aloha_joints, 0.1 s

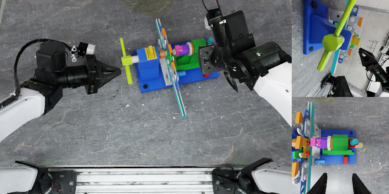R joints 25 81 68 -45 10 9, 339 -181 186, 54 7 -84, 20 -98 5, 42. L joints -16 85 36 13 52 -72, 306 82 146, 27 -90 -34, 30 -25 92, 0. Camera 3 6 815, 32 -1 -95, -1 -100 1
[-0.272, 1.488, 0.628, 0.232, 0.914, -1.260, 0.00, 0.432, 1.418, 1.188, -0.782, 0.169, 0.158, 0.45]

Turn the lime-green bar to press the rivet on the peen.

[-0.279, 1.501, 0.630, 0.236, 0.909, -1.260, 0.00, 0.431, 1.420, 1.188, -0.807, 0.161, 0.168, 0.45]
